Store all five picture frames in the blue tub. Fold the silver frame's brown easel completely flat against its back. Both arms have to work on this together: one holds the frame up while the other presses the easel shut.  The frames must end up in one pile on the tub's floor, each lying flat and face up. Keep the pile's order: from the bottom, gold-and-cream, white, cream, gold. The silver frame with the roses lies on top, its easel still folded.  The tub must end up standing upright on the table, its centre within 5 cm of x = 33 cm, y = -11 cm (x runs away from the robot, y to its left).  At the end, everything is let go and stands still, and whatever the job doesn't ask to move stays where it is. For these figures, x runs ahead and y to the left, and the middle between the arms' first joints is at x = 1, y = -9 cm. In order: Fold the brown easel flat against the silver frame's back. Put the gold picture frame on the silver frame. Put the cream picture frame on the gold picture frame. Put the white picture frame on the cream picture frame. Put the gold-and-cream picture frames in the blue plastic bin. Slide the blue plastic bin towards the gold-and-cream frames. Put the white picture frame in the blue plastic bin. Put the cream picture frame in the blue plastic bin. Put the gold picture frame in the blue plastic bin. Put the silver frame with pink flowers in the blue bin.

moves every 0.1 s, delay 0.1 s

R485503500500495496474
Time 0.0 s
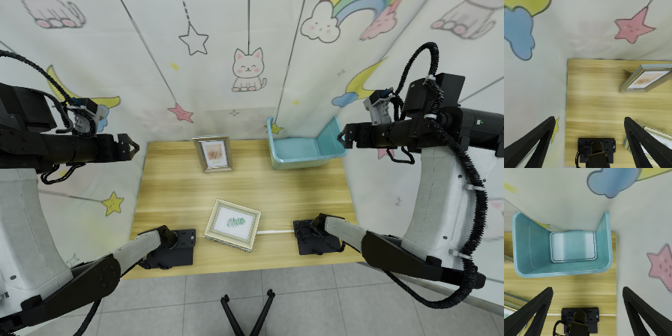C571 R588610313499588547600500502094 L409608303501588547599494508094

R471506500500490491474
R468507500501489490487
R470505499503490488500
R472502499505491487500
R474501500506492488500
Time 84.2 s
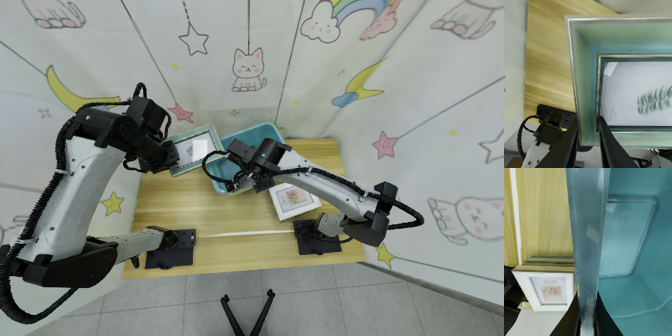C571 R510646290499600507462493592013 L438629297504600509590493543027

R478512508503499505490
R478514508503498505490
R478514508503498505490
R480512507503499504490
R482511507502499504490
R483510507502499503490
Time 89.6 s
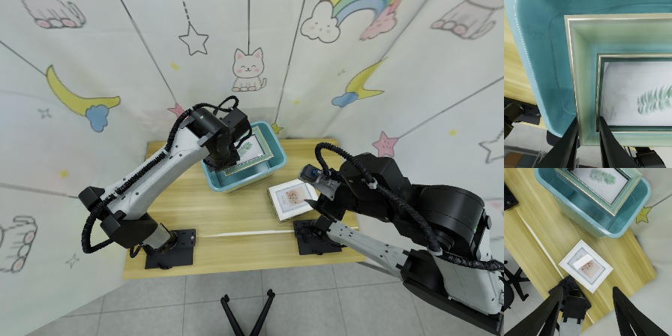C571 R550613274466587535555488582067 L481638300502600505590496544027

R547484531508530498500 L507548503
R541486534504526496500 L508545503
R536485535502522496500 L508543503
R527484525504514497500 L508532503
R527482523505514498500 L507532502
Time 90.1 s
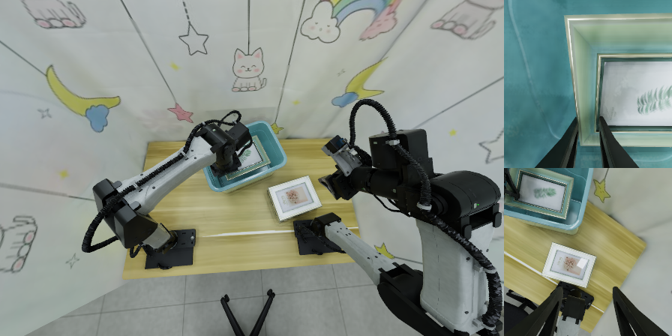C571 R565614287482590541583492555067 L481652300500600503590499544027

R530481524505516499500 L506534502
R528478520507515498500 L504532500
R528480522505516498500 L504533499
R529482525504518499500 L504537499
R527480520506517498500 L504534499
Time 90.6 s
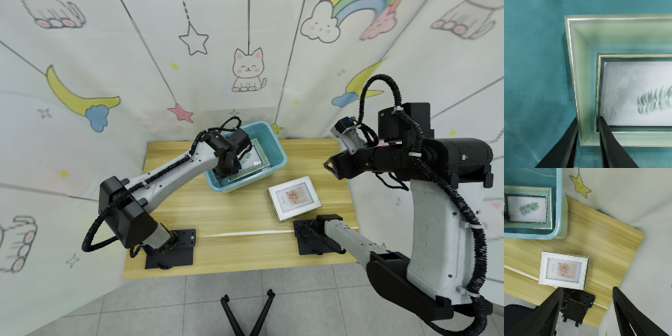C571 R572615297485592536591498541067 L482660301501600505590497544027

R528482520507518498500 L503535498
R526480520510518498500 L503535499499501503490
R529478524511520498500 L502537498499501503490
R523478519512516496500 L502532497498501504490
R521478517512515496500 L502529497498501504490
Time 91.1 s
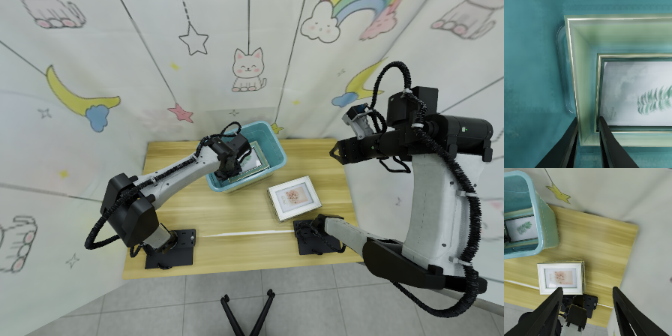C571 R579616304488593535597503525067 L482667301502600506590496544027

R521477515512514495500 L501527497499501503490
R522478515512514495500 L500528495498501504490
R522478515512513495500 L499528494498501504490
R521477513511512495500 L500526495498501504490
R520477512511512495500 L500525495498501504490
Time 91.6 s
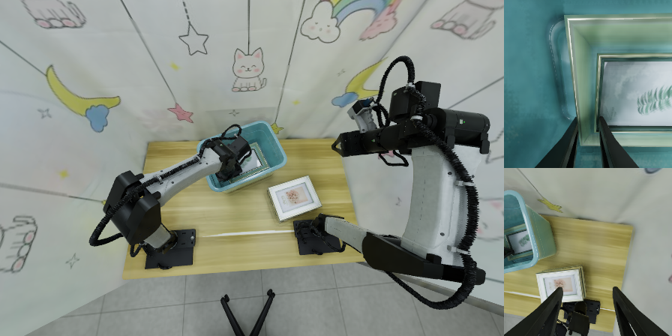C571 R582616309489592537599505515067 L482671301502600506590495544027

R519477512511512494500 L499525494497501504490
R519477511511511494500 L499525493497501505490
R519477509511511494500 L498525493497501505490
R518477507511510493500 L498523493497501505490
R516476505511508493500 L498521493497501505490
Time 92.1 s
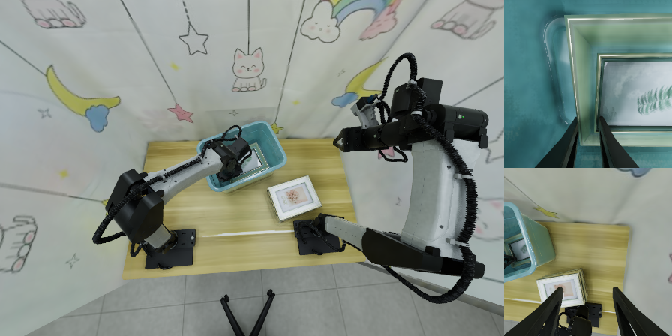C571 R583616312490592539599506509067 L483673302503600507590495544027

R515477503510507493500 L498519493497501505490
R515477503510507493500 L498519493497501505490
R515477502510507493500 L498519493497501504490
R514479501509506493500 L498518493498501504490
R512484499506505493500 L497516493498501504490
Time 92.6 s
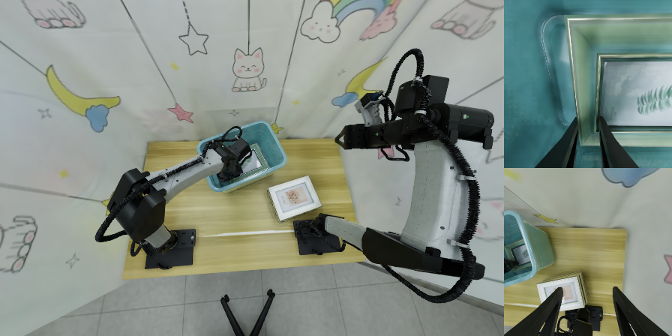C571 R584614313492590543600506507067 L483675301502600506590496544027

R509489497504504494500 L498510495499500503490
R506495498502502496500 L500504498
R503500499 L499503499
R501502500 L499503499
R500502500 L499503499
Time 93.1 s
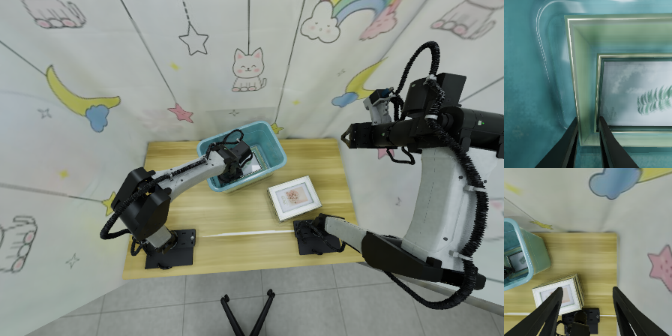C571 R587610313498588548600500503067 L482678300500600505590498544027

R499502500 L499503499
R499502500 L498503499
R499502500 L498503499
R499502500 L498503499
R499502500 L498503499
R499502500 L498503499
R499502500 L498503499
R499502500 L498502499499500501540
R500502500 L498501499499500501540
R500502500 L499499499499500501533
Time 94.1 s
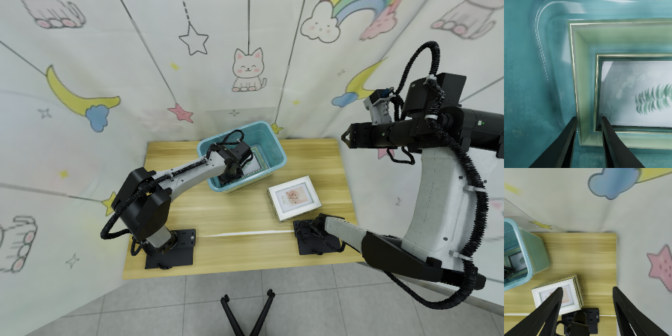C571 R587610313499588548600500503067 L482678300499600505590499544049

R500502500 L501496499
R500502500 L502491499
R500502500 L502486499
L503471500
L503457499
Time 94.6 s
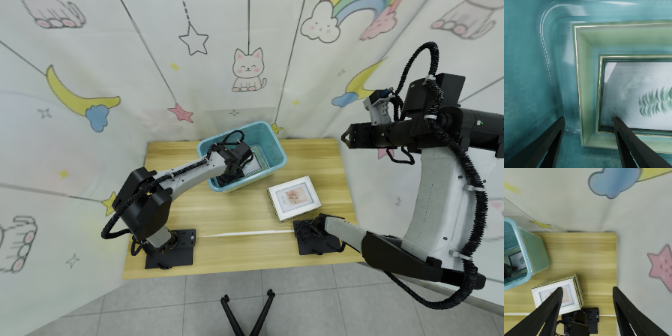C571 R587610313499588548600500503067 L482678300498600506590500544067

L501444498
L497438495
L494434492
L492431490
L490429488
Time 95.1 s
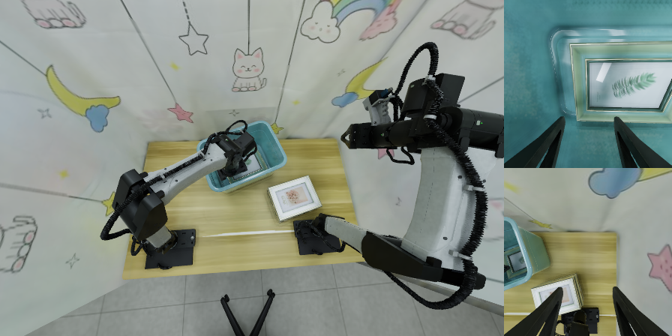C571 R587610313499588548600500503067 L485664303499600507590498543067

L489429487
L487429485
L487431484497500499500
L495440476499501497500
L505449468500501495500
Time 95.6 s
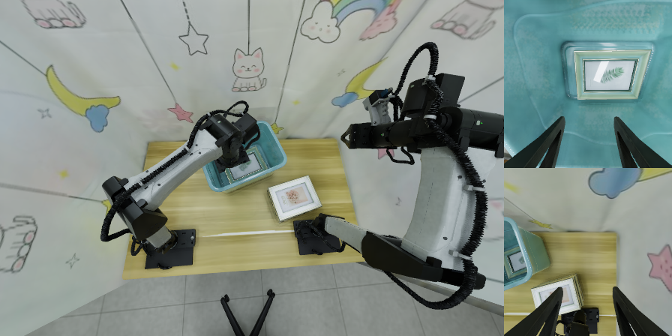C571 R587610313499588548600500503067 L487643305502599510590494543067

L515463461499502495500
L522469460499501495500
L524473462499500494500
L514477472499499495500
L514481474498498496500
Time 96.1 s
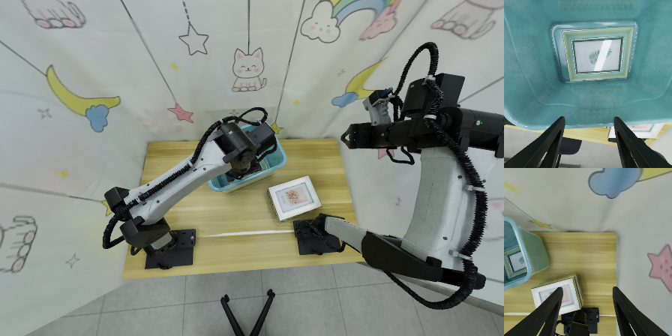C571 R587610313499588548600500503067 L498636294505599512592491538067

L518483473497498496500
L525484469497499495500
L517488474496500496500
L516490475496500497500
L520490475496499496500
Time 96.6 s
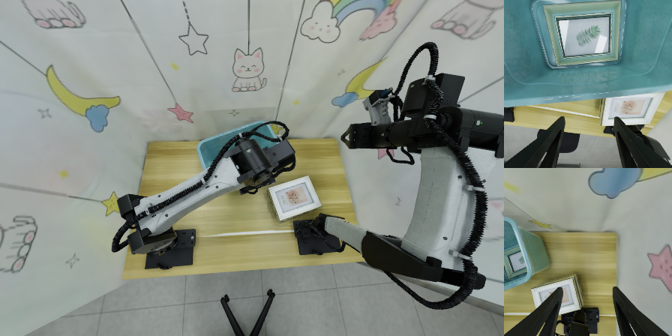C571 R587610313499588548600500503067 L508635285509599512592487536067

L527489472495500495500
L519490474495501496500
L518494475494500498500
L517499475494499499500
L524503471493500499500
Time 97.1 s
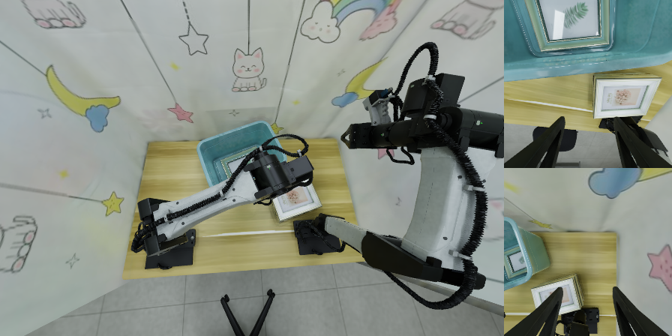C571 R587610313499588548600500503067 L519636277512599512592484535067

L515501474493501499500
L515503476493501500500
L515505478493500500500
L520510476493500501500
L512508477493501501500
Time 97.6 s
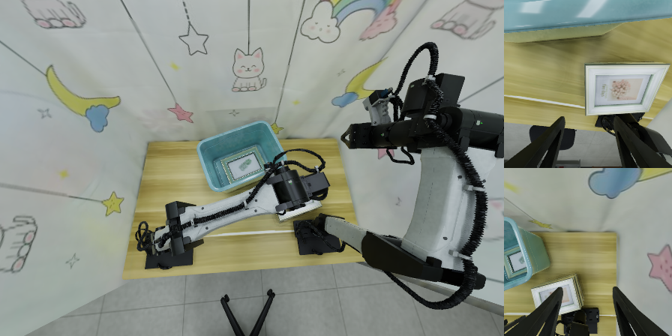C571 R587610313499588548600500503067 L530643270511599510593486534067

L508513479493501503500
L505516484492500504500
L506518487493499505500
L504521489493499504500
L499517490493499503500
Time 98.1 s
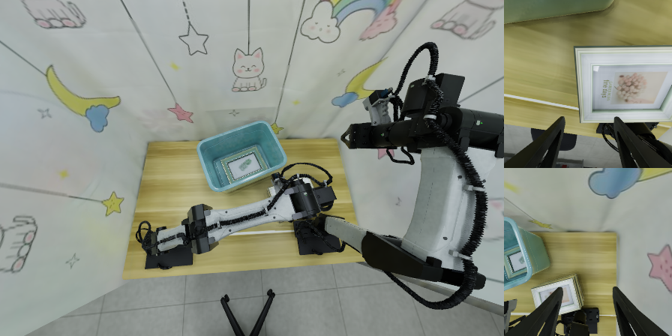C571 R587610313499588548600500503067 L535655265504600507594494533067

L497510492494499501500
L499508494494499500500
L500504495495500499500
L500504495495500499500
L499504494495500499500
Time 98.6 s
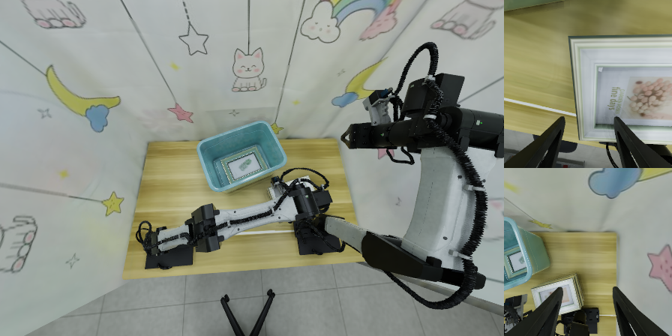C571 R587610313499588548600500503067 L534663264500600506594499533067

L499502494495500498500
L499502494495500498500
L499504494495500498500
L499507494495500499500
L499507494494500500500
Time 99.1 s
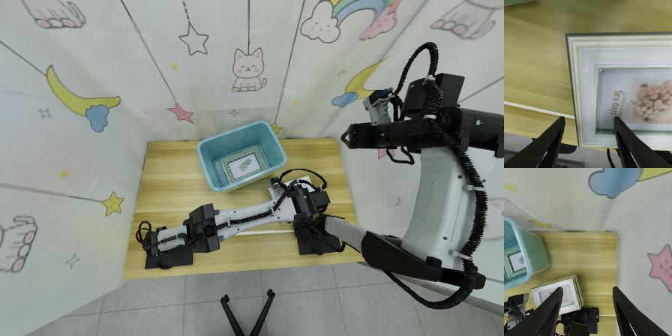C571 R587610313499588548600500503067 L534664264501600506594497533067

L499507494494500500500
L498507494494500501500
L498507494494500501500
L497507494494500501500
L497507494494500501500
L497507494494500501500
L497507494494500501500
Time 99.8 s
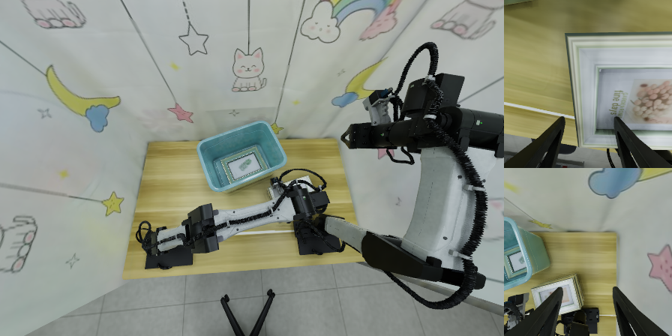C571 R587610313499588548600500503067 L534664264501600506594497533067

L497507494494500501500
L497507494494500501500
L497507494494500502500
L497507494494500502500
L497506494494500502500
L498506494494500501500
L499504496494500501460
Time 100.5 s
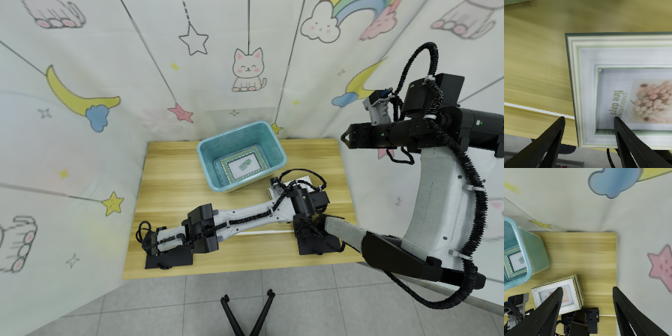C571 R587610313499588548600500503067 L534665264502600506594496533067

L499502497494500501460
L495502496494500503460
L495502496494500503471
L495502496494500503474
L495502496494500503474
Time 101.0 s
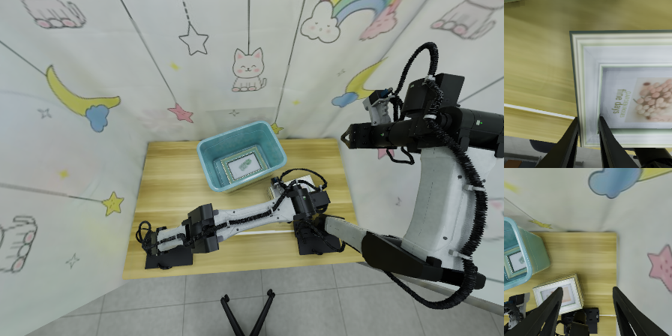C571 R587610313499588548600500503067 L535664264503600507594495533027

L495489496494500503474
L495476496494500503490
L489460498495500500490
L482445500496499497490
L473429506498499492490
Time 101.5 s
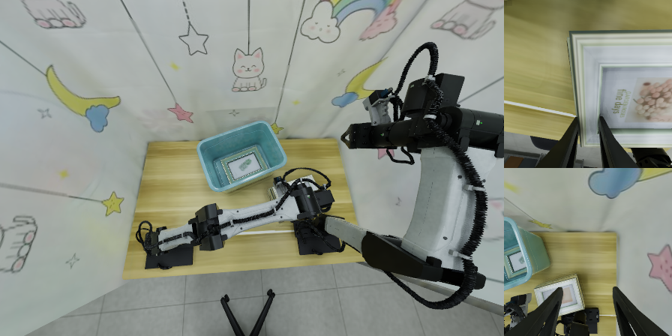C571 R587610313499588548600500503067 L537663264501600505594497533027

L479433507499499490490
L475418513501499485490
L479430510501499487490
L473426512502500486490
L470421514503500484490
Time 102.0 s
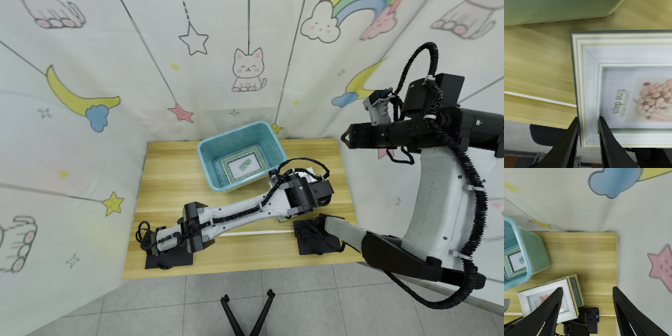C571 R587610313499588548600500503067 L532649267508600506593491536027

L473433511503500487490
L464431518504500486490
L456434523504500488490
L450445528504500491490
L449453531504499493490
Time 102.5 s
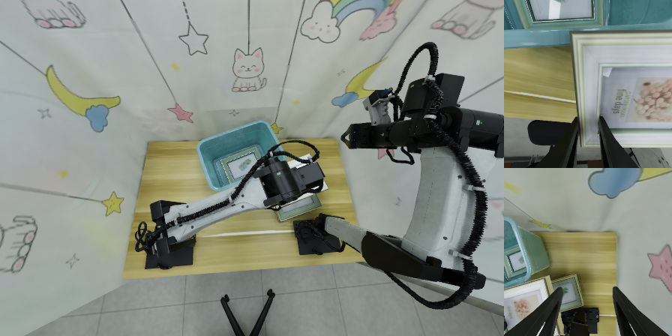C571 R587610313499588548600500503067 L523634274516598509591481538027

L449463527504500495490
L452468523504502496490
L454470522504503496490
L455469524504502495490
L454468524505502495490
